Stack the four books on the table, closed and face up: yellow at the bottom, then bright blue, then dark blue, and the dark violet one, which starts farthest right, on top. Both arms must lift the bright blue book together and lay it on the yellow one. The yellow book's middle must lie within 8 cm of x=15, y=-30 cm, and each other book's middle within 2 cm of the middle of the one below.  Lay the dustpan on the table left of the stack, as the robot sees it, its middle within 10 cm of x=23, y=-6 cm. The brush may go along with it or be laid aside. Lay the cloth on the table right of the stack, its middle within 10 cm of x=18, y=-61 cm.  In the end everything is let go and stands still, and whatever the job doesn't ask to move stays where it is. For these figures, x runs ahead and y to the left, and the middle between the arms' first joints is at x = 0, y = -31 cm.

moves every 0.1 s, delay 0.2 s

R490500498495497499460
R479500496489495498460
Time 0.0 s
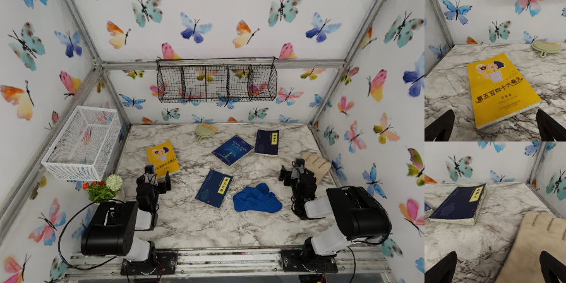C550 R596699375518529594598494483094 L435695365494524597600504505094

R456498491478489496472
R439498488469486495492
R429506480458484492500
R429522470449484489500
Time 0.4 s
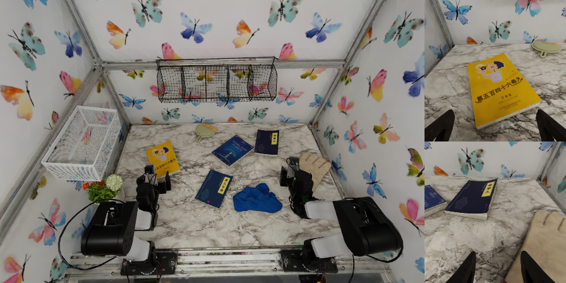C550 R582694374506539592600491497047 L435695365494524597600504505094

R433533460443484486500
R436535454442484484500
R438531451443484484500
R438524449444483485500
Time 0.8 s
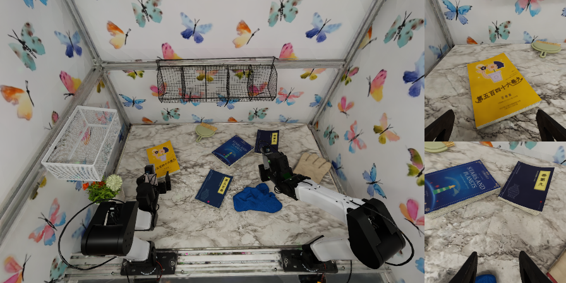C550 R553694371493574567596487525047 L435695365494524597600504505094

R446519451449484487500
R454516452453485488500
R472519455462489490500
R484521461470492491500
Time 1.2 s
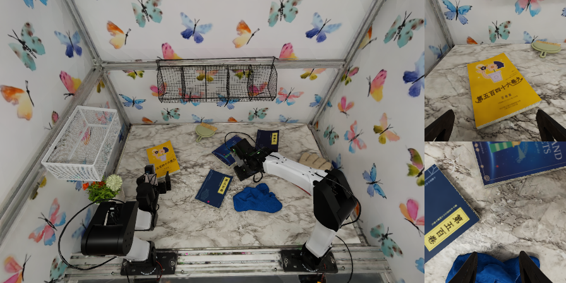C550 R529699364493596526587493549047 L435695365494524597600504505094

R498519467479495493500
R502514478486497495500
R503508485492498497500
R502506490495498498500
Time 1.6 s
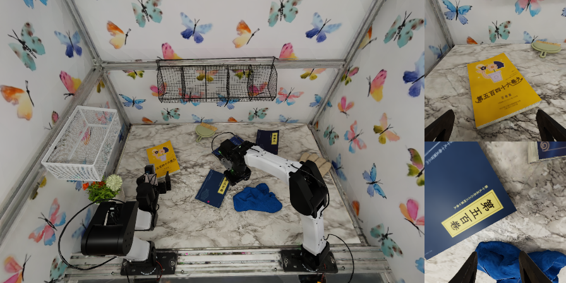C550 R525705357499600504584499554047 L435695365494524597600504505094

R501505492496498498500
R502505492496498498500
R502505492496498498500
R502505492496498498500
R502505492496498497500
R503505493497499497500
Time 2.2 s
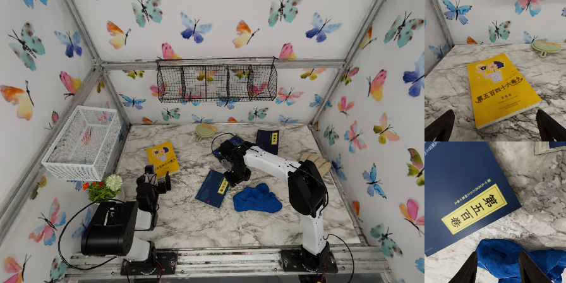C550 R525705356498600502584500554047 L435695365494524597600504505094

R502504494497499498500
R501501496
R501500498
hold
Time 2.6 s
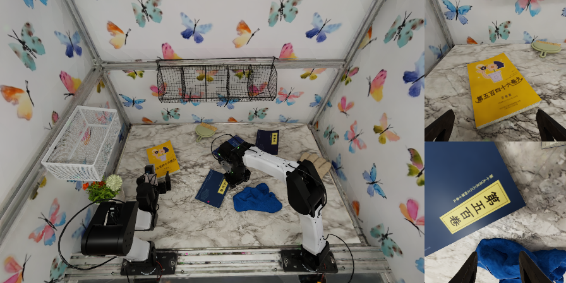C550 R525707355500600500583500555047 L435695365494524597600504505094

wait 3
R501505502501501500500
R502511502500503500500
R505519502500504500500
R507524503500505500500
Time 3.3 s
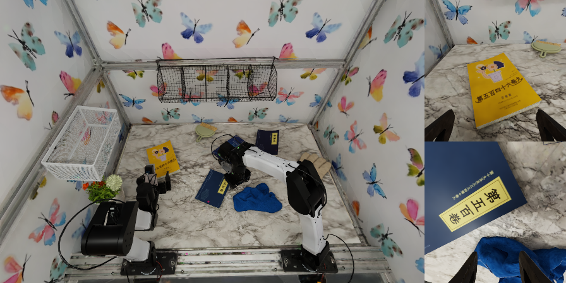C550 R526708354501600499583500555047 L435695365494524597600504505094

R510522502501504501500
R510518502502504501500
R516509499503504502500
R520501498504503503500
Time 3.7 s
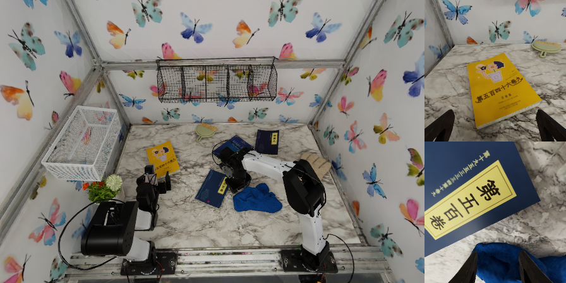C550 R529716351503600496584500555047 L435695365494524597600504505094

R527494494505503503500
R530487493506502504500
R535489490505501503500
R537491488505501503500
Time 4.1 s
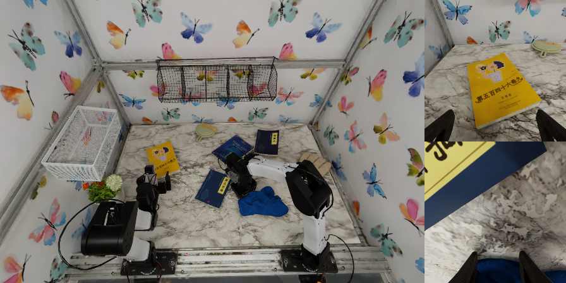C550 R537719346503600495585500553047 L435695365494524597600504505094

R539492487505500503500
R540493487505500503500
R539493488505500503500
R538494487505500503500
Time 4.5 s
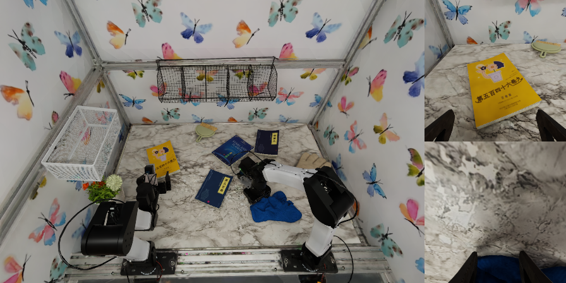C550 R551718339503600495585500552047 L435695365494524597600504505094

R534494488505499502500
R531495489504499502500
R525495492504498502500
R522496493503499501500
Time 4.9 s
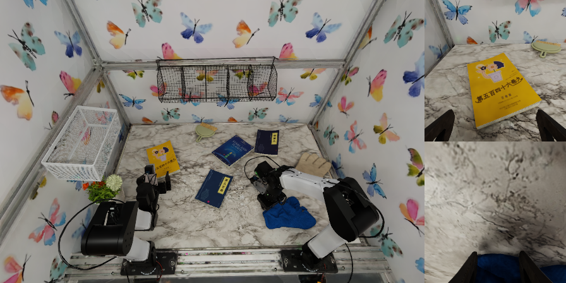C550 R563717333502600496586500551047 L435695365494524597600504505094

R516496496503499501500
R512496498503499501500
R508497500503499501500
R506497501503500501500
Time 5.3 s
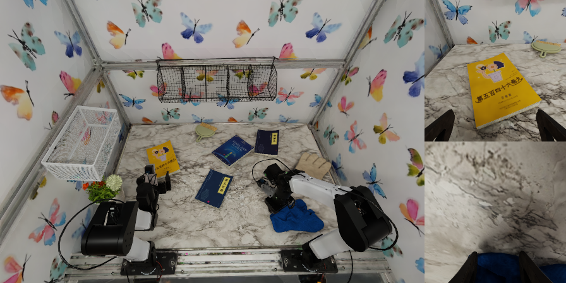C550 R569717330502600496585501552047 L435695365494524597600504505094

R504496502503500501500
R503496502503501501500
R503496503503501501500
R503496503503501501500
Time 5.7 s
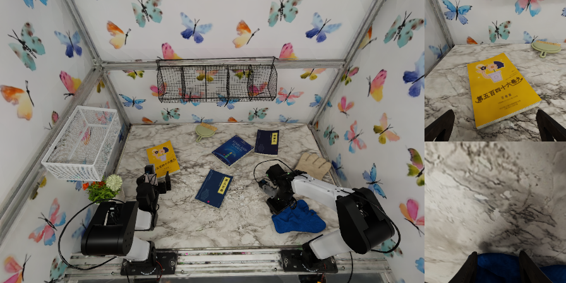C550 R570717330502600496585501553047 L435695365494524597600504505094

R502496503503501501500
R502497502503501501500
hold
hold
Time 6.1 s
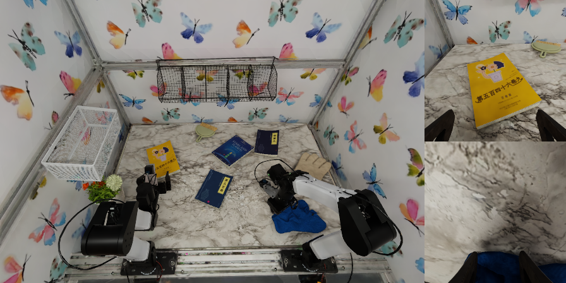C550 R570716330501600498585500553047 L435695365494524597600504505094

hold
hold
hold
hold
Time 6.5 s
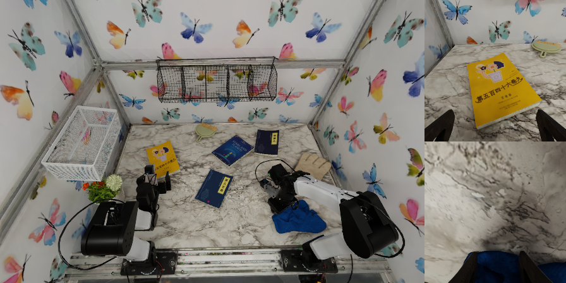C550 R571716330500600499585500553047 L435695365494524597600504505094

hold
hold
hold
R496492502500500500534 L499500505498502503460
R492484505500500500534 L497500509496503505460
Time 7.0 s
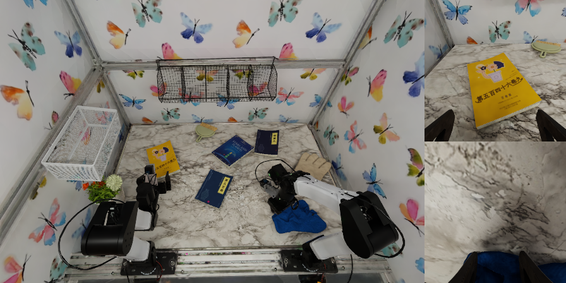C550 R570716330500600499585500553047 L435695365494524597600504505094

R490464507500500500517 L495500520491507511460
R488448509 L492498529488511515460
R481449508501499501500 L490499537483515521460
R475458503500498501500 L491504538478519524474
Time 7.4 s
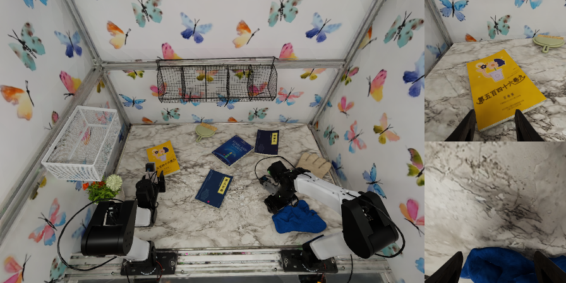C550 R568709334500600501585500553080 L433695371495530595599511501026

R459478504499494501500 L492513538473521526491
R444491510500491502500 L492523535470521527500
R431501517501489504500 L492527531468521527500
R424503523503488506500 L491526528468521527500
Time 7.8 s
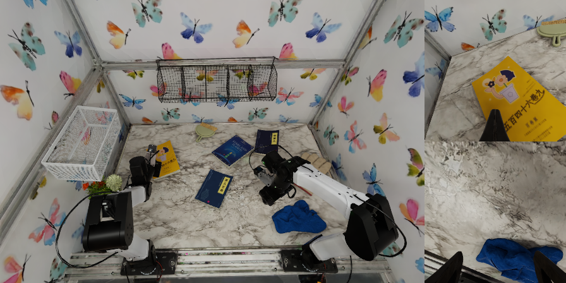C550 R557698337498600503580500560080 L428691388501545590592534482000

R419501528506488508500 L489522528469521527500
R416500530507488509500 L488520527469520527500
R416500529507488510500 L485520525469519528500
R416501528507487510500 L484521523468519529500
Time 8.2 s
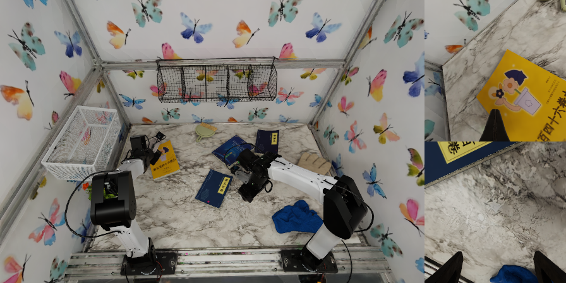C550 R533700344493600506569501572080 L425693403502566575575549455000

R417501528506486509500 L485521519469518527500
R416501527506485509500 L487521516469517526500
R417502525506484508500 L490526512472515522500
R421504521506484507500 L490530510475513519500
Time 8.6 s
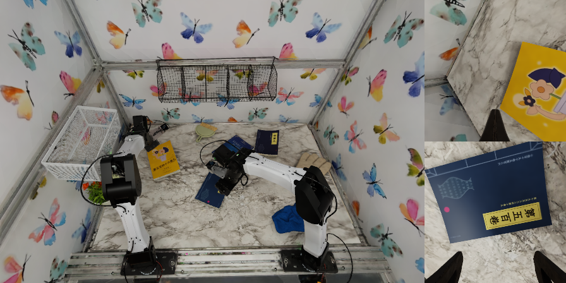C550 R508701353483598511559501581080 L419695417493581559552553433000

R435513515503486503500 L491534503479509514500
R448522510500488500500 L491534499483506510500
R468528504497492496500 L494528496488504506500
R481529499496495494500 L497520497492503503500
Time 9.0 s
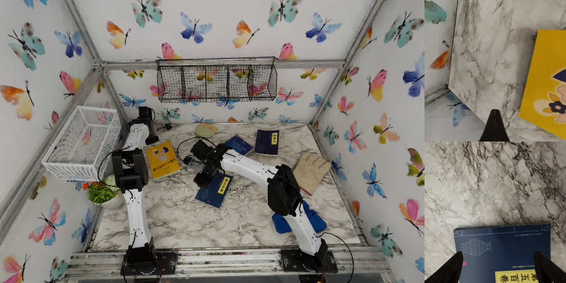C550 R485703361475596515547499588080 L416703424485588545536548420000

R491523495496496494500 L498513499495502502500
R493517493497497496500 L499509500497501501500
R494512494498498497500 L499508500
R494510495498498498500 L499509499
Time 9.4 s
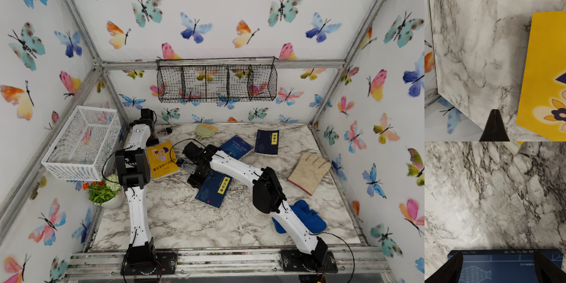C550 R481710363479597511544499590080 L415707424484589542533545417000

R493509495 L499509499
R495509495 L500508499
R495508495 L500507500
R494508495 L500506500
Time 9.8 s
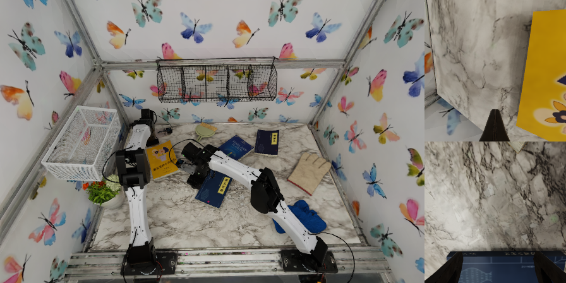C550 R481710363480597510544500590080 L415707424484590541533544417000

R494508495 L500506499
R494507495 L500504497
R496504497 L500501498
R497500499
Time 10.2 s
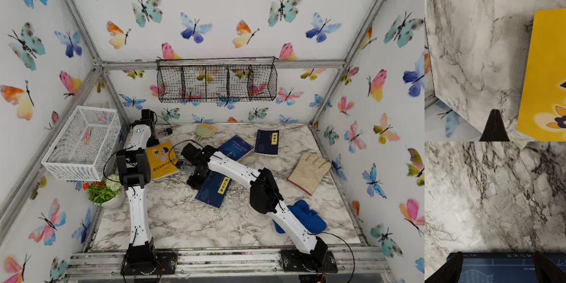C550 R480712362481598509543500590080 L415709424484590540533543416000

hold
hold
hold
hold
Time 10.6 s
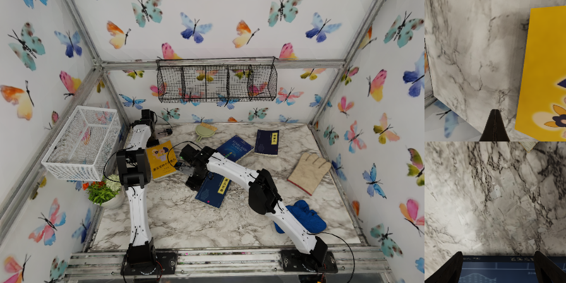C550 R479712361481598509542500591080 L415709424484590540533543416000

hold
R502505500500500498500 L500506499
R502509500499500497500 L500512499
R502513500498500496500 L500516499
R503515499498500495500 L499517500
R505513498499500496500 L499516502
R505510498499500497500 L499517504
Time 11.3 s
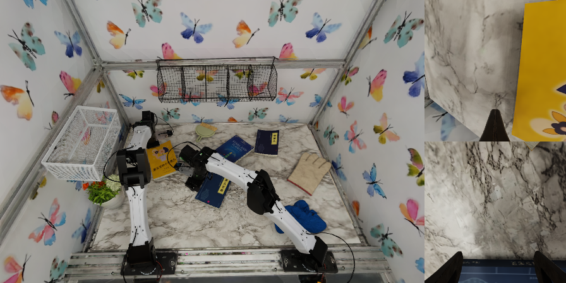C550 R479715361482598508542501591080 L415712423484591539533542415000

R505507498 L500517500
R504505499 L501517497
R505505499 L502514494
R505500499 L502509494
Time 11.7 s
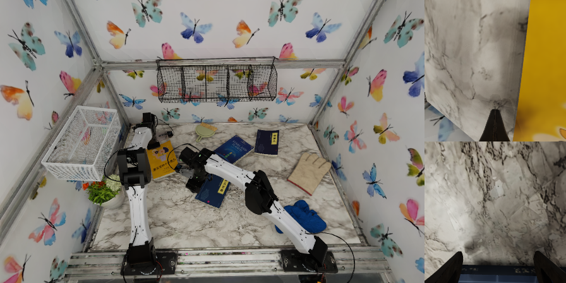C550 R480719360485599506542501591080 L415716423484591539533543416000

R508500498 L502504492500500499500
R510501497501499499500 L503505487498499498500
R514501494500498497500 L504505482496499496500
R517502491499496495500 L505505477494498494500
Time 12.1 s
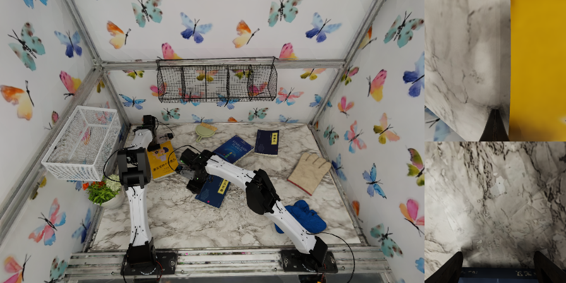C550 R480719360483598507541500591080 L415717423483590541532544416000

R520502489498495493500 L507504471492496492500
R523502486497494492500 L509504466491494490500
R526502485496492490500 L510504460491490488500
R529502483496491489500 L511505455491486486500
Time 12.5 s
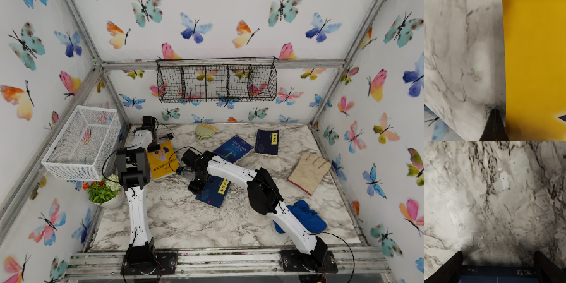C550 R481719359483598507538500593080 L416717421484590541535544417000

R531502483496491488500 L512506450491482485500
R534502481496490487500 L513507447492480485500
R535502481496490486500 L513507450492480486500
R537502481496489486500 L513508454493482487500
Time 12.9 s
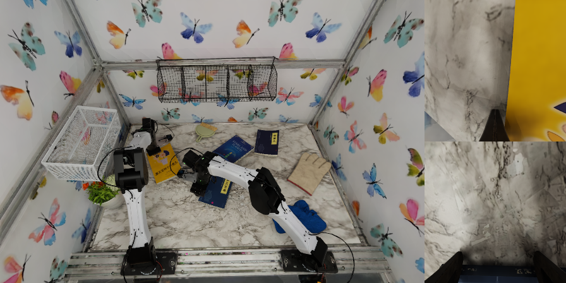C550 R485719357487599504530500596080 L418716412486592537549539422000

R540501481496489485500 L511504466493486490500
R543501480496488484500 L509500472493490491500
R546501481497487484500 L507499478493490492500
R548500482497486485500 L507498479493489492500
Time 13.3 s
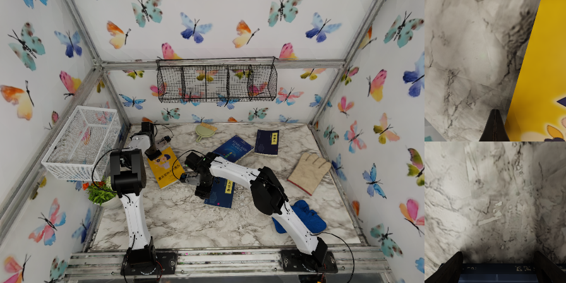C550 R491719353493600502519500598080 L418716406487593536562535430000

R550499484498486486500 L509498482493483490500
R550499486499486488500 L510499485494477489500
R550498488499486489500 L510500489495468488500
R551498492500487490500 L510503493496461487500
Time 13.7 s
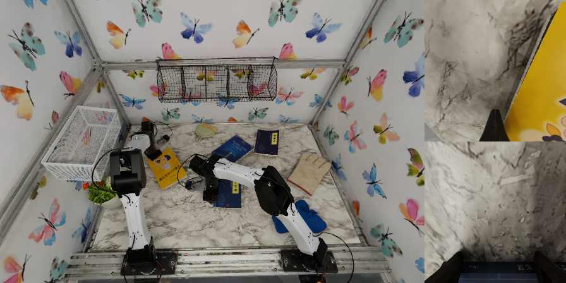C550 R500720348502600500505500600080 L419714404488594531573530438000

R552498498500489491500 L511506495496455486500
R553498501501490492500 L511506495496451485500
R554498503501492492500 L511506494496449485500
R554498505501493492500 L510505493496449486500
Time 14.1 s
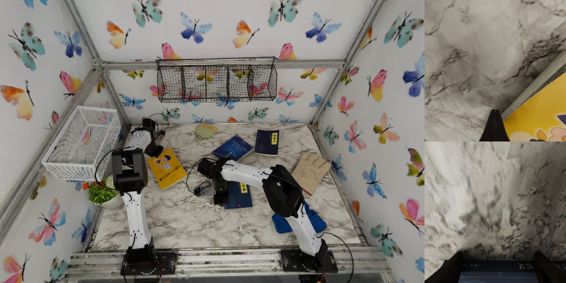C550 R512719346506600500493500600080 L420714405488596525594520471000

R553498506501494492500 L510505493496452487500
R551498506501495492500 L511504493496455487500
R547498505501496492500 L510504492496461488500
R543497505501497493500 L510504492496465490500
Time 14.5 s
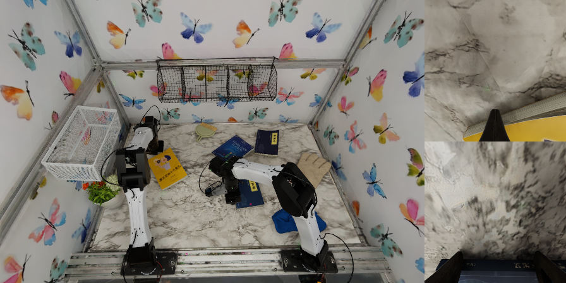C550 R524719348510600501487501599080 L422714407488597519598509516000

R537497503501498494500 L509504492496472491500
R534497502501499494500 L508504493496477493500
R528497501501500495500 L508504493497483494500
R525497500501500495500 L507503493497487495500
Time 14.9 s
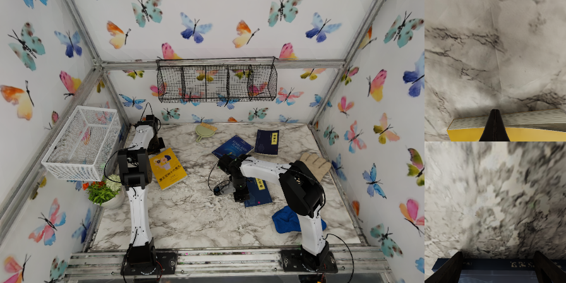C550 R532719350512599501485500599080 L423715407490598516590502544000

R522497499501500495500 L506503493497491496500
R520497498501500496500 L506503493497493497500
R519497498501501496500 L505503494497496498500
R518497498500501496500 L505503494497497498500
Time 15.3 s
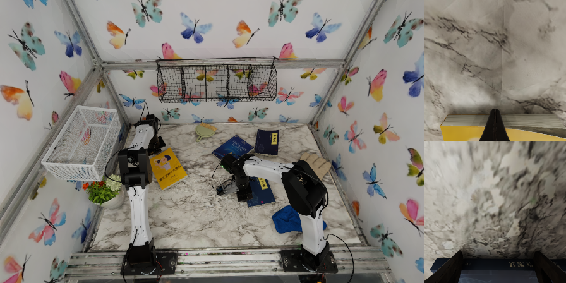C550 R534719350512599502484500599080 L423715407491598515585500553000

R517497498500501495500 L505503494497498498500
R516497497500501496500 L505503494497499498500
R515497497500501496500 L505503494497499498500
R514497496500501496500 L505503494497500499500
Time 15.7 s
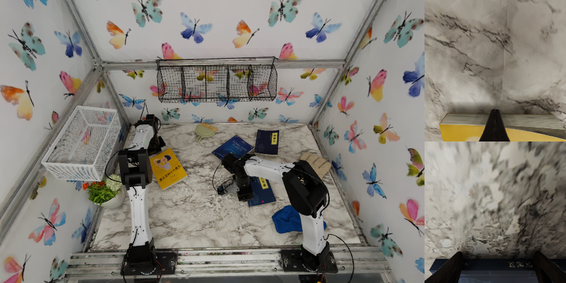C550 R535719351512599502484500599080 L423715407491598515584499555000

R510497497500501497500 L504503495
R505497498 L504504495
R502497498 L503503496
R500498499 L502504497
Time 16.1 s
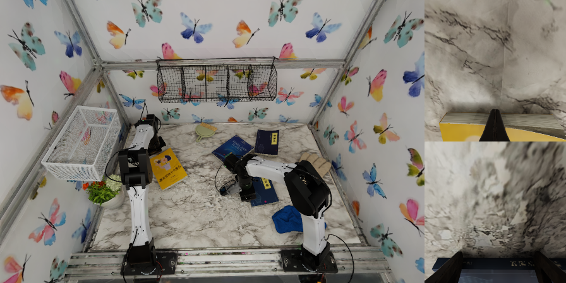C550 R539719350516599503484500599080 L424714407492599514583499555000

L501503497
L500503498
R498500500 L500503498
R498500500 L499502498
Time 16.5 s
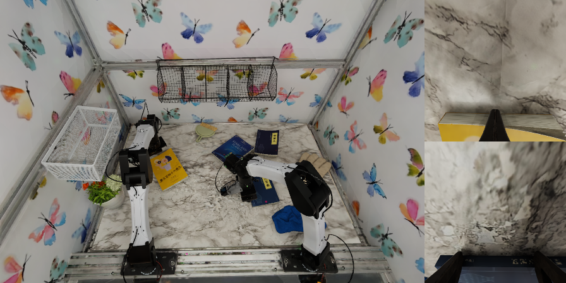C550 R539719350517599502484500599080 L424715406492599513584499555000

R498500500 L499502498
R498500501
R498500501
R498500501
R498500501
R495496500500500500460 L499502502500501500540
R492492500500500500460 L500502505500502500540
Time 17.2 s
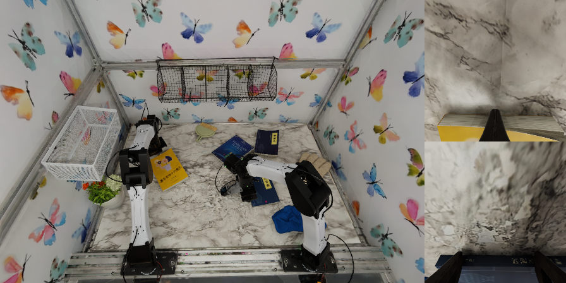C550 R539719350517599502484500599080 L424715406492599513584500555000

R490481500500500500460 L500502508500502500540
R488472501501500501460 L499499512502503500540
R488466502501500501470 L501497511503503500533
R489463501501500501494 L502499510504503500514
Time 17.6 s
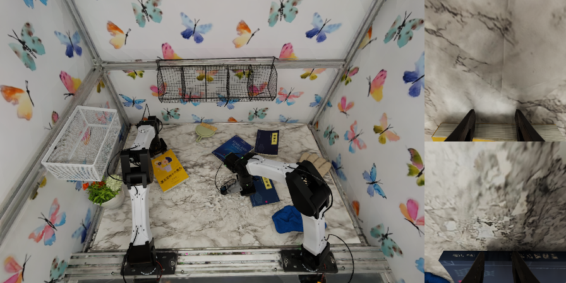C550 R539715351517599502486500599007 L425717405492599509584501554065

R492468508502502503500 L503499508504502500500
R495475515503503504500 L504500505504502500500
R499485528505507507500 L506500500504500499500
R501491540507509510500 L507500495503499499500
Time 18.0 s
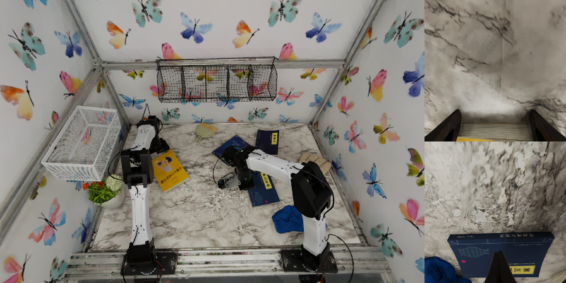C550 R536705353515599505487497599000 L425717406493599509584501554078

R502495552509512512500 L509500490501498499500
R498498559511513514500 L511500484499497498500
R494501562511512515500 L513500478497496497500
R493505563511512516500 L514500474496494497500
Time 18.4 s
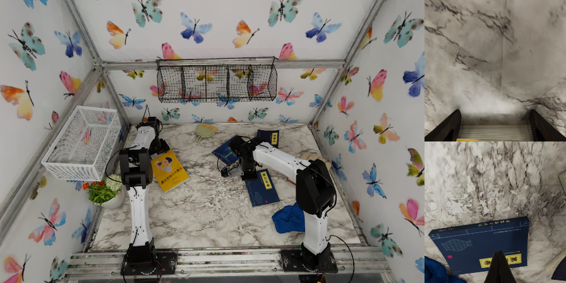C550 R540701366507599511501489599000 L425717404492599513584500554078

R493506564511512516500 L514500471496493496500
R493504565512513516500 L514499470495492496500
R492502567513513517500 L516499467495491495500
R492501568513513517500 L517498465495490495500
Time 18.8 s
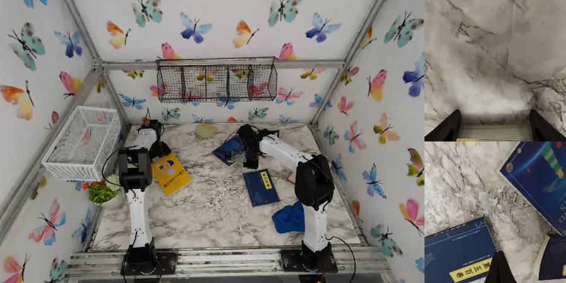C550 R542702383497598521517480596000 L428717398492599511581500559078

R493501568513513517500 L520497461495489495500
R500500500500500500500 L500500500500500500500
R500500500500500500500 L500500500500500500500
R498500493 L494501517
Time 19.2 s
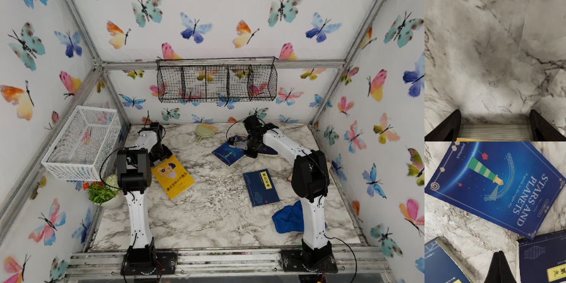C550 R544701400489594531533474591000 L431717390493600507578501563078

R494494507503499501500 L494501514503500501500
R494494509504499502500 L494501515504500501500
R494494509504499502500 L494502513505500501500
R493494509504499502500 L494501514505500501500
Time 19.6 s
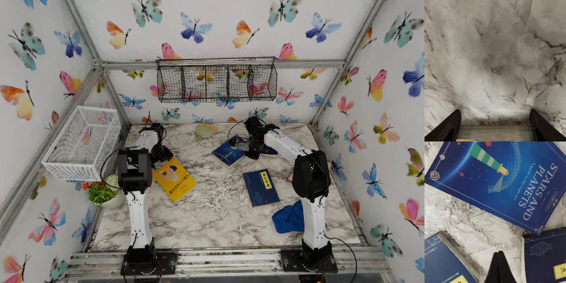C550 R545703395492596527532477592000 L431717391494600504579502562078

R493494509504498502500 L494501514505500501500
R494494515505500503500 L496498513505500500500
R494495519506501504500 L498495510505499500500
R495498529507504507500 L500495508504498498500
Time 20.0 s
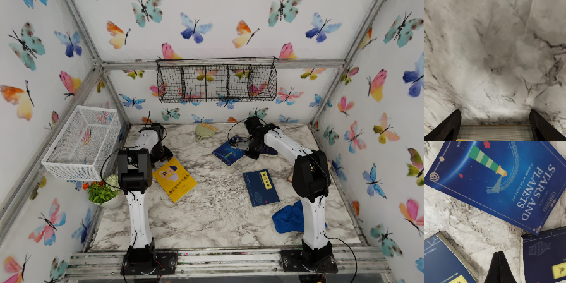C550 R545701397491595529532476591000 L431717391494600504579502561078

R496503537507506509500 L503495506503497497500
R496506549508509512500 L505495502503496496500
R497508557509511514500 L507495499502495495500
R497508562510512516500 L508495494501495496500
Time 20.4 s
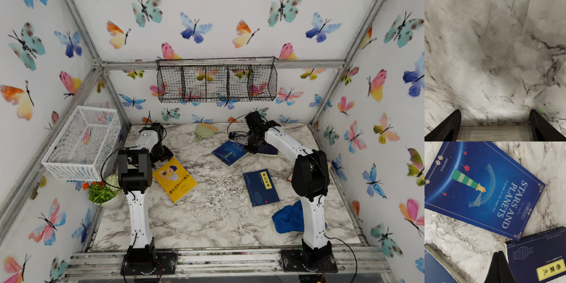C550 R543697407485591538537469587000 L432717392495600504579501562078

R495506563511512517500 L510495489500495496500
R493508560511512516500 L512496484500494496500
R492511556510511516500 L515496478498494495500
R491518546507508513500 L520497471496493494500
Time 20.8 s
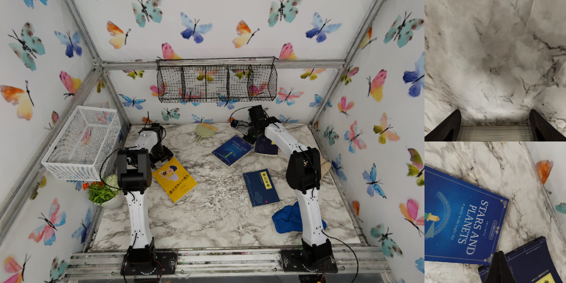C550 R543697426479583551552465578000 L432717391496600507576498565078

R492524539505506510500 L522497468494492493500
R493526528502504507500 L525498463493491492500
R495527521501503505500 L528498459492490491500
R496524513500502504500 L531499456492490491500
